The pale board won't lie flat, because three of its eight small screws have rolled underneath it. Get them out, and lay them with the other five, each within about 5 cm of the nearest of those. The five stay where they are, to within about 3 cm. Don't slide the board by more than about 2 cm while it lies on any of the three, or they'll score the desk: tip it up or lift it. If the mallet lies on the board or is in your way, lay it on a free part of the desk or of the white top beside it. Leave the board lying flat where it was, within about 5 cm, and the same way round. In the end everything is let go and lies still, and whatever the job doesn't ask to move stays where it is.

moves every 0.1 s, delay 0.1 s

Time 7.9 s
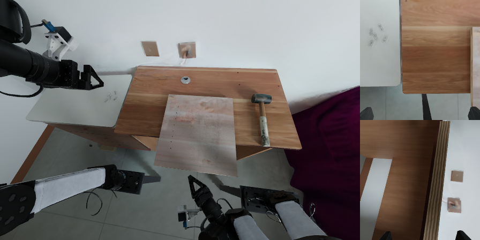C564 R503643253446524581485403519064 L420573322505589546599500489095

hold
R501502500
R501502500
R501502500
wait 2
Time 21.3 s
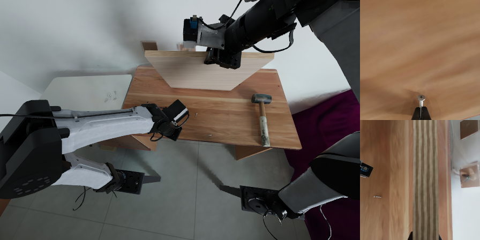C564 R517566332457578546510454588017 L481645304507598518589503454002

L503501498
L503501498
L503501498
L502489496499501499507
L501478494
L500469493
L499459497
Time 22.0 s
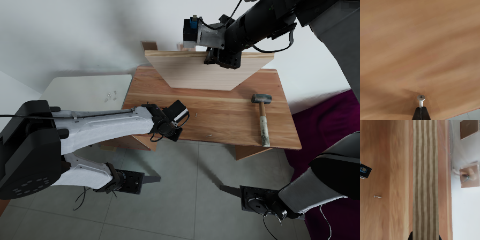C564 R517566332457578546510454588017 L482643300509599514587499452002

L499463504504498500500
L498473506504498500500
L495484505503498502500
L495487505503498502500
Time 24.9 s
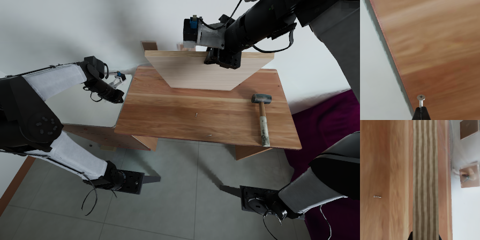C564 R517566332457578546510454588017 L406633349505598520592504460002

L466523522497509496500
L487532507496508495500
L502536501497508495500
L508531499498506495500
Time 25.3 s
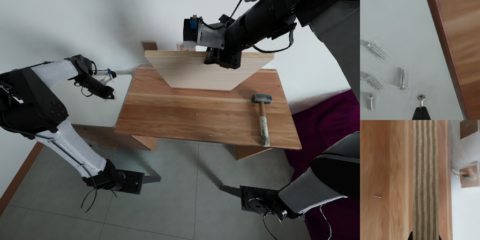C564 R517566332457578546510454588017 L394638354505598517590503457002

L509527499499505495500
L509522498499504495500
L509519497498504495500
L509517496498504495500
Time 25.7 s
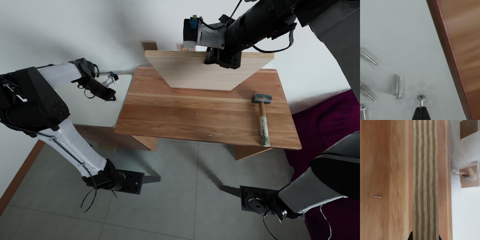C564 R517566332457578546510454588017 L395641355506598518590503456002

L509516496498503495500
L509516496498503495500
L509516496498503495500
L508514496498503496500
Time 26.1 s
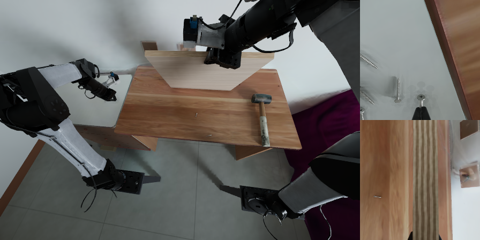C564 R517566332457578546510454588017 L395643354508598518589501455002

L505509497498502497500
L503503499
hold
hold
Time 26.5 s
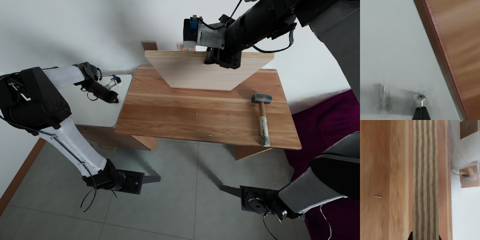C564 R517566332457578546510454588017 L397645354510598516588499453002

L501499501500500500514
L501499501501500500511
L499499501501500500507
L496500503
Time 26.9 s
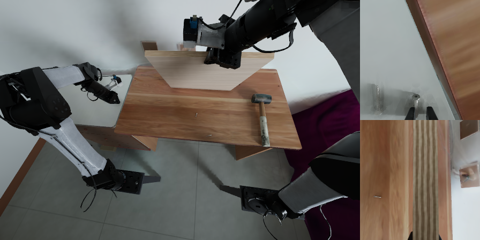C564 R517566332457578546510454588017 L398645353512598515588497453013

L496500503
L497500501
L498499498
L499499496
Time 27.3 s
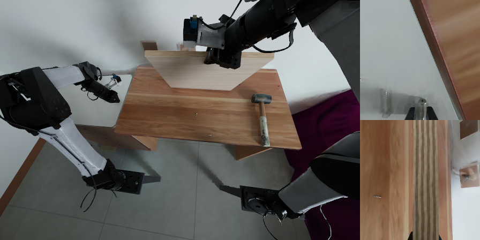C564 R517566332457578546510454588017 L397645355511598518588499453013

L500484495
L501469495
L517463485499503501500
L532458477501506502500
L553465462501510501507
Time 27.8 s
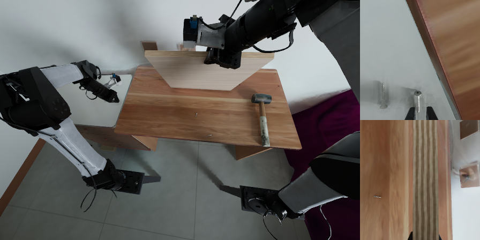C564 R517566332457578546510454588017 L400640352511598516587498451013

L566476452500513501507
L569486449500513500508
L567491451501511501505
L565490456503510501506
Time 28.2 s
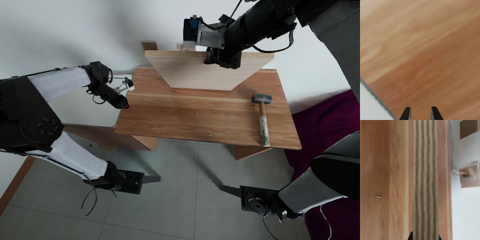C564 R517566332457578546510454588017 L424636335514598511576496435024

L565489459504509501500
L566489462504509500505
L567491463503508500500
L569492465502508500500
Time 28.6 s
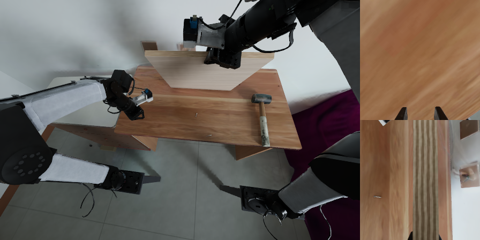C564 R517566332457578546510454588017 L448635320515598509563498422030

L570493467502507500500
L571493470502507499500
L572494473502506499500
L574494480502506499505
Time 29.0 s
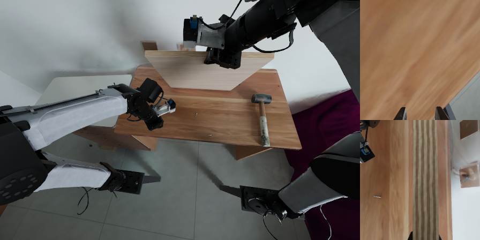C564 R517566332457578546510454588017 L475635307516599506547498412031

L579493486503507499505
L581492490503508499500
L582492490503508499500
L579493490502508499500
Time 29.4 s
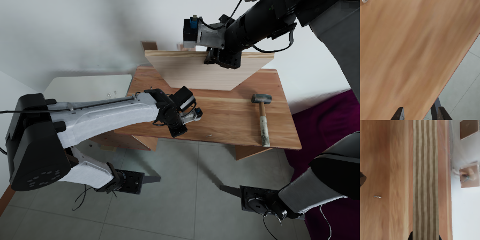C564 R517566332457578546510454588017 L500635303518598506534499406034

L574494488501508500500
L558494489500507501500
L543495491500505502500
L520495495
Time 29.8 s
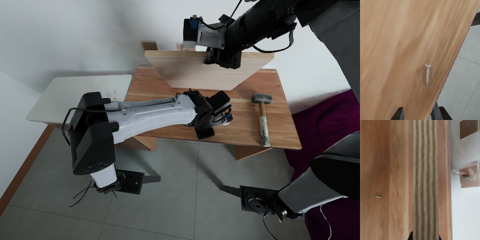C564 R517566332457578546510454588017 L523636299521598504522500402034

L505495498
L497496500500498502500
L497495501
L499495502
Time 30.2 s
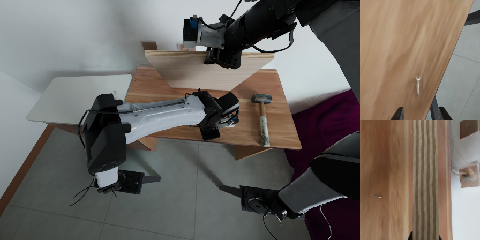C564 R517566332457578546510454588017 L524636298519598503521499402034

L499495502
L500495502
L501495502
L501495501
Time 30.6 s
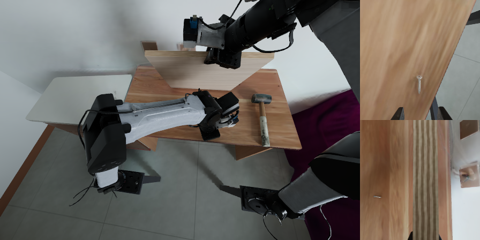C564 R517566332457578546510454588017 L524635299518598504522500403034

L501496501
L501497500
L501497500
L501498500
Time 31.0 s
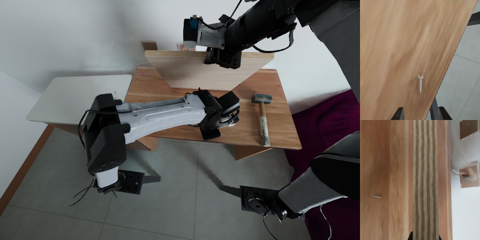C564 R517566332457578546510454588017 L524635299518598504523500403034

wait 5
L500508500
L500518500500502500500
L499525499
L498532498500504501500
L499531498499503501500
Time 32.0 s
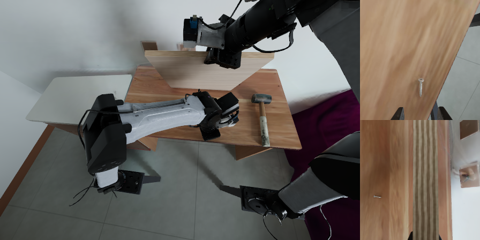C564 R517566332457578546510454588017 L525638299519598505523500403034

L500528499499503501500
L500527499499503502500
L498527498499502502500
L497525497498502503500
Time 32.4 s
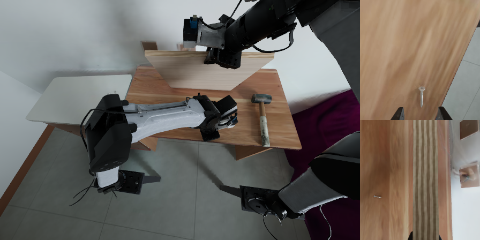C564 R517566332457578546510454588017 L526641300521598505522501402034

L495522496498502503500
L496519497498502503500
L496518497498502503500
L495518496498502503500
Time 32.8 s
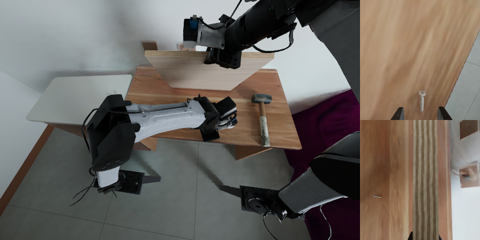C564 R517566332457578546510454588017 L526642300521598505522501402034

L495517496498502503500
L495515496498502503500
L497510497
L499504499
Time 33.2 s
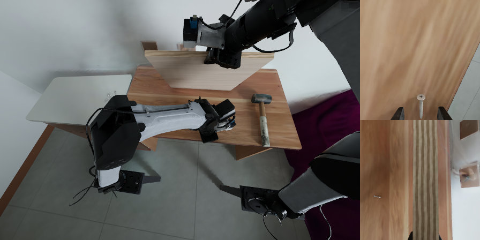C564 R517566332457578546510454588017 L525645299518598504521500402034

L499504499
L500504499
L500504499
L500503499
L500503499
L499504499
L500504499
L500503499
L499504499
L500501499
L500500499
L500500499499500500495
L500500499499500500495
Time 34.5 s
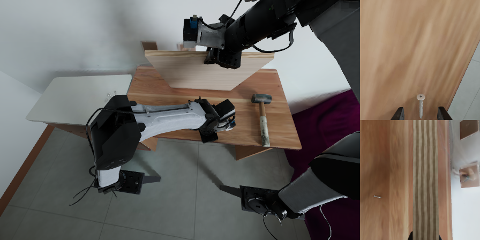C564 R517566332457578546510454588017 L525645299518598504520501402032

L500500499499500500495
L500500499499500500495
L500500499499500500495
L500500498499500500495
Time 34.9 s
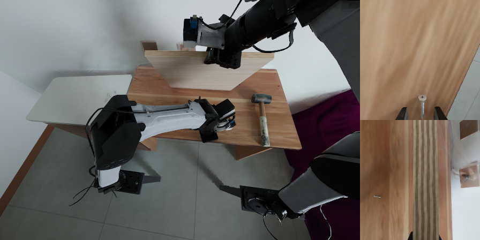C564 R517566332457578546510454588017 L525645299519598505520501402026

L500500498499500501495
L500500498499500501495
L500499498499500500495
L500499499500500500495
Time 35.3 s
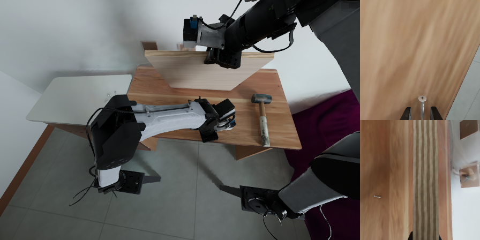C564 R517566332457578546510454588017 L525645299519598504520500402019

L500499499500500500495
L500499500500500500495
L500499500500500500495
L500499500500500500495
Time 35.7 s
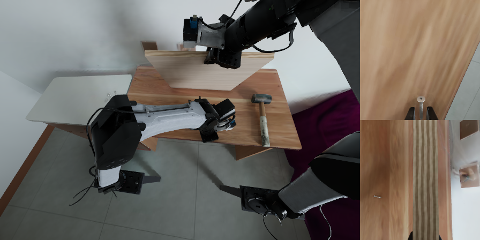C564 R517566332457578546510454588017 L525645299519598503520500402012

L500499500500500500495
L499499500500500500495
L499499500501500500495
L500499500
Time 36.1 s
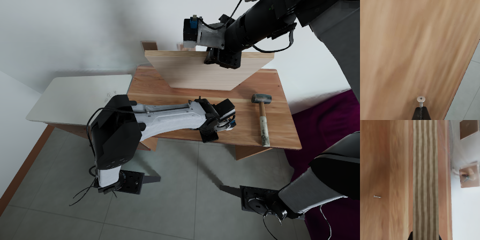C564 R517566332457578546510454588017 L525645299519598503520499402002

L499500500
L499499500
L499500500
L498488500500500500507
L495477500
L494468500
L494459501
L499460503502500497500
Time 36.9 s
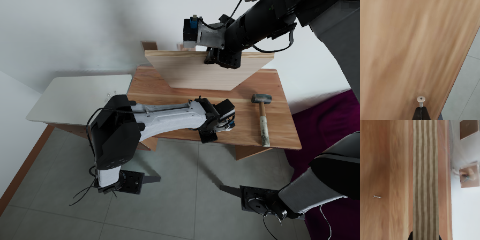C564 R517566332457578546510454588017 L522644297515599501520498402002

L503465505503500495500
L504473505503500495500
L504479505503500496500
L505480506503500496500
